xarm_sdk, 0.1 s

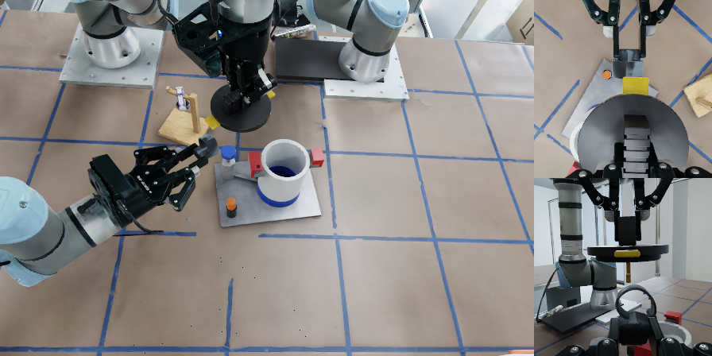R 496 -77 240, -64 77 0, 77 64 0, 28. L 432 -2 329, 0 0 -100, -77 -64 0, 21. Camera 861 -7 811, -49 8 -87, 1 100 9
right.set_servo_cartesian([496.3, -77.5, 240.4, -127.0, -89.7, 76.6])
right.set_gripper_position(271)
left.set_servo_cartesian([432.2, -2.0, 328.8, -179.9, 0.1, -50.0])
left.set_gripper_position(203)

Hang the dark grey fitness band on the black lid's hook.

right.set_servo_cartesian([473.8, -58.3, 250.0, -127.2, -89.7, 74.5])
right.set_gripper_position(0)
left.set_servo_cartesian([432.3, -2.1, 328.8, -179.9, 0.1, -50.1])
left.set_gripper_position(0)
